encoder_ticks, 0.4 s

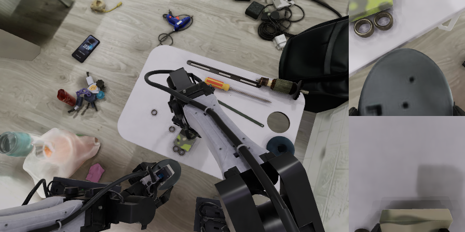R joints 30 105 65 -51 0 52, 268 -75 31, -2 -1 -100, -38 -93 2, 47. L joints -81 73 10 7 -21 -27, 98 3 5, 45 -47 -76, -73 -68 -1, 86. Camera 141 -76 667, 23 9 -97, 12 -99 -6
2392,3244,2786,1464,2053,2643,47,1126,2877,2163,2132,1804,1742,86

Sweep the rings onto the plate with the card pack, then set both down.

2393,3246,2784,1461,2035,2643,2,1126,2877,2163,2132,1804,1742,45
